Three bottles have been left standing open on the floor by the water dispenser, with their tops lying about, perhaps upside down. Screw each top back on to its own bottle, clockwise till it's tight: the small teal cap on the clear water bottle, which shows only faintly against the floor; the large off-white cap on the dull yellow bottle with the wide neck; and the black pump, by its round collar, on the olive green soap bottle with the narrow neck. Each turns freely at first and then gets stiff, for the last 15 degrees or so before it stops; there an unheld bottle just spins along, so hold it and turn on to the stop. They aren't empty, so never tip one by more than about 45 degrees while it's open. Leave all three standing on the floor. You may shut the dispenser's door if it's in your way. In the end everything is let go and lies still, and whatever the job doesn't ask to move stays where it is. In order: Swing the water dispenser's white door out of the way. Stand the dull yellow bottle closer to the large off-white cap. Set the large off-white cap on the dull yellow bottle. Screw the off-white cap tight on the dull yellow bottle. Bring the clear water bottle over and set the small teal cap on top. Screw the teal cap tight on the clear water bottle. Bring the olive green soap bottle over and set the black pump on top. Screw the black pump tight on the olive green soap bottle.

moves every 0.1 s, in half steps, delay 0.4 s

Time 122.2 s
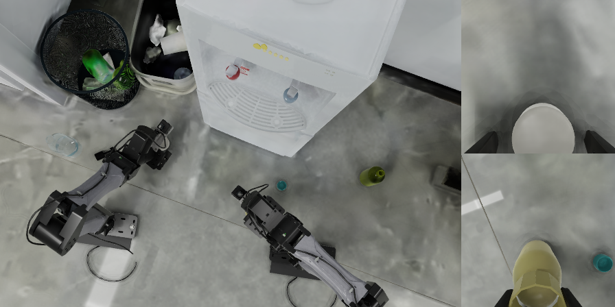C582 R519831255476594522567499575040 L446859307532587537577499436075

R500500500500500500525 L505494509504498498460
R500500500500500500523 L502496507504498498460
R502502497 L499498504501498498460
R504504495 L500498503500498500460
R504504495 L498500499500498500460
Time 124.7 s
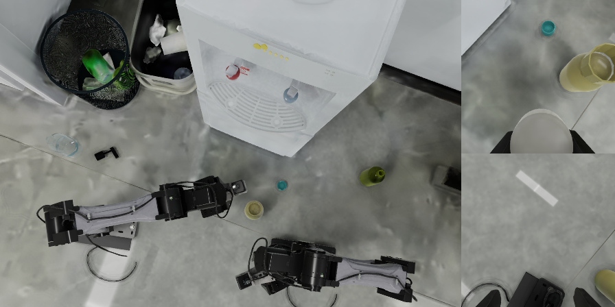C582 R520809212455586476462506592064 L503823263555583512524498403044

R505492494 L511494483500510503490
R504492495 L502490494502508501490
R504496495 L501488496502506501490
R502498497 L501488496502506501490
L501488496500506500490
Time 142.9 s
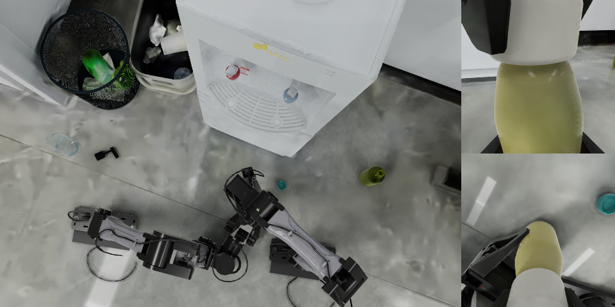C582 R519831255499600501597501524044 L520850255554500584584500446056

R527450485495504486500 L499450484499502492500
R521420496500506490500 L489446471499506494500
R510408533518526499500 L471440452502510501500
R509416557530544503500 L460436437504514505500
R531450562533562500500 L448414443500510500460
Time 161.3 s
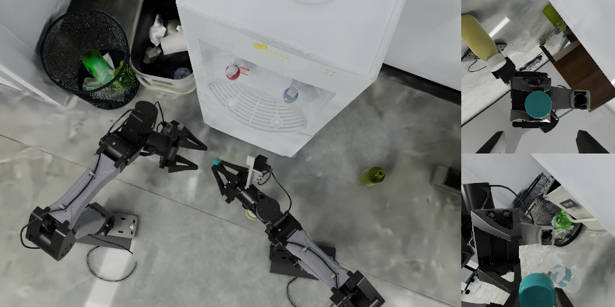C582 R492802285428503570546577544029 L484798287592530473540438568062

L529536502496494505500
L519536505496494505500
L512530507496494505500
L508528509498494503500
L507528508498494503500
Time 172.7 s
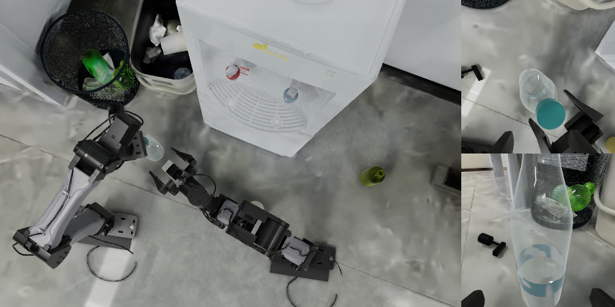C582 R450840293427515567568500573091 L438805299513595527594480527049

R488476509508498506500 L505498494480436493500
R488476509508498506500 L505498491480440493500
R490480507506498505500 L507496490480444493500
R495492506 L505496491480448493500
L500494493486460495500
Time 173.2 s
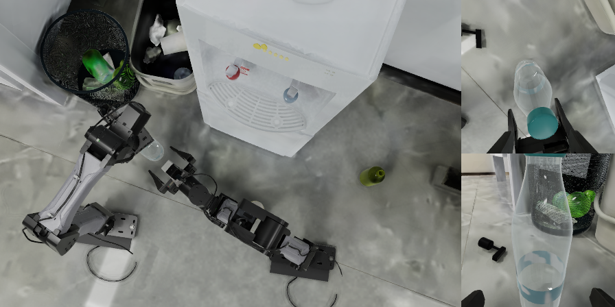C582 R449837293426512567567499574091 L440807300507598519575482563049

R502506501 L498494496490474497500
R500506500 L495492494494484498500
R500504500 L495492494496490499500
R500504500 L495492491497494500500
R500504500 L497492490
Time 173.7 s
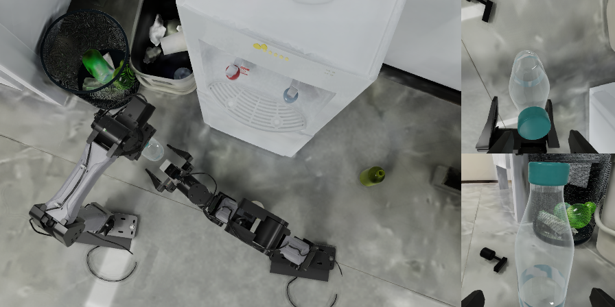C582 R447834294425507566566499575091 L442808301507599511554487583049

L497490490
L497490490
L497492490
L498496493
L499500494
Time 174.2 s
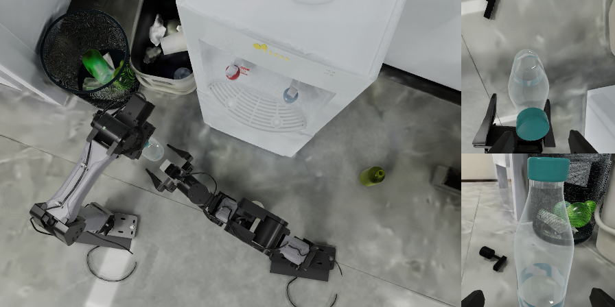C582 R447834294425508566566498575091 L441808302507599511550487586049

hold
hold
hold
hold
R493504520502502501500
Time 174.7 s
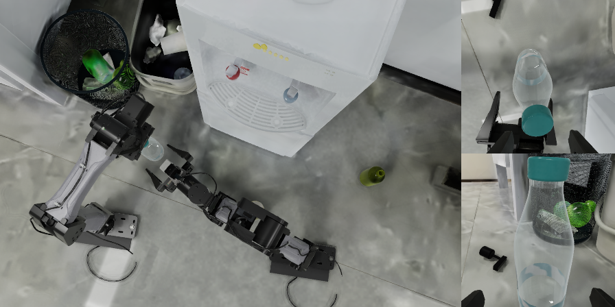C582 R447834294425508566566498575091 L441807301506599509548489587049

R482508539502502504500
R472508549504504505500
R467506546504502505500
R466500532505500506500
R469498524505500506500
R482500514
R492500507
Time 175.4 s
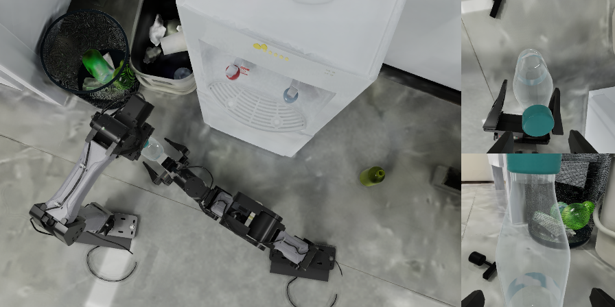C582 R444836301427505568568499573091 L441807301506599509548489587049

hold
R502496501
hold
hold
hold
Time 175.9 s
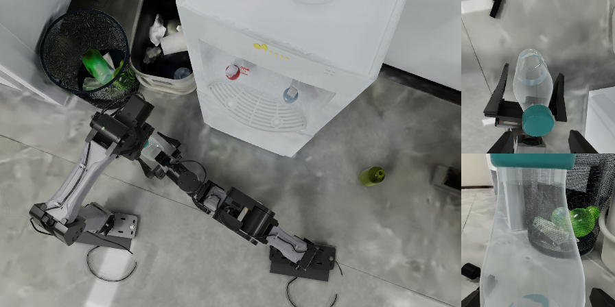C582 R439836304426503568568499574091 L441807301506599509548489587049

hold
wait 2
R500502500500500500460
R500504500498500499460
R500502500498500499460
R502502501498502499460
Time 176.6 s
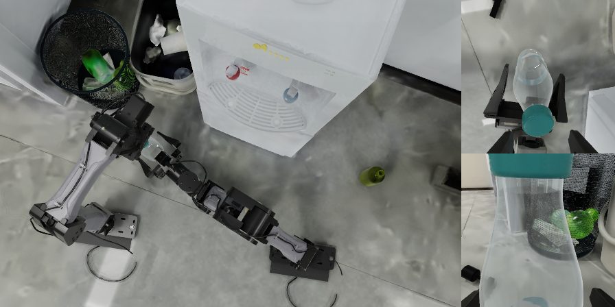C582 R439835304426502568568499574091 L441807301506599509548489587049

R502502501498502499460
R502502501498502499460
R502506501
R500508500
R500508500
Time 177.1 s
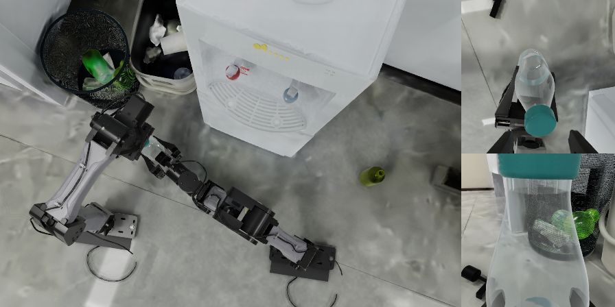C582 R439835304426501567567499574057 L441807301506599509548489587049

R500508500
R500508500
R500508500
R500508500
R500508500
R500508500
R500508500
R500508500
R500508500
R500508500
R500508500
R501508498
R503508500 L504516501491500505495
R503508500 L507532500484500511495
R503508500 L507540500480500513500
R501506498 L505540496480500513500
R501506498 L500524493485500509500
R503508500 L499514489491498505500
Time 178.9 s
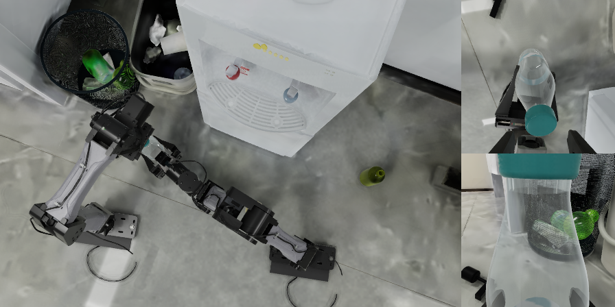C582 R439835304426501568568499574057 L441808301505600508549490587044

R502506501 L499510489492500504500
R503506500 L499510489492500504500
R501506498 L499510489492500504495
R501506498 L497510488492500504495
R503506500 L496510489492500504490
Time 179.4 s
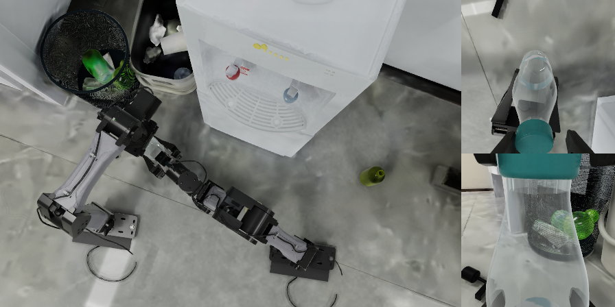C582 R439835304426501568568499574056 L442812302502600503549497587044

R502506501 L496508489494500505490
R501506498 L496508492494500505490
R500506497 L498506496498500503490
R501506498 L498504499498500503490
R501506498 L498504499498500503490
R501506498 L498504499498500503495
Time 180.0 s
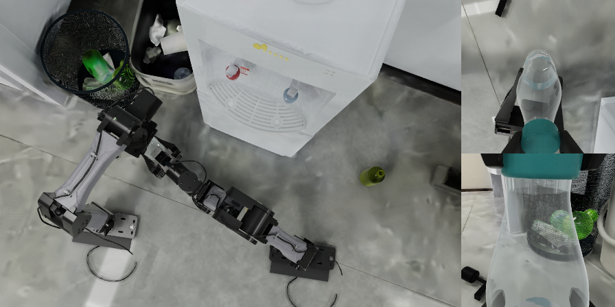C582 R439835305427501568568499573056 L442812301501600501549499587030

R501506498 L498504499499500502495
R501506498 L498520499499522502495
R501506498 L498536499499546502505
R500506497 L498536499499582502500
R500504497 L498532499499612502500
